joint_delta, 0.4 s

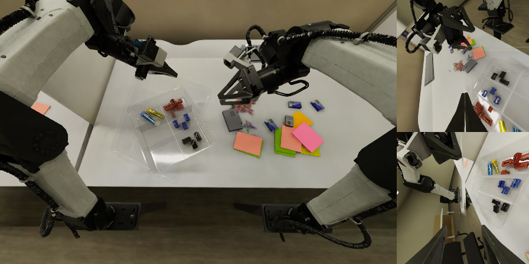R joints 16 111 96 -77 -71 -18, 304 -58 229, -27 91 -33, 37 -22 -90, 59. L joints -12 118 117 -80 59 111, 377 82 243, -10 -86 -51, -82 36 -45, 1. Camera 57 5 554, 41 1 -91, 1 -100 -1

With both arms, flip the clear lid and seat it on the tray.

R513489480552499540501 L501509512470502500499
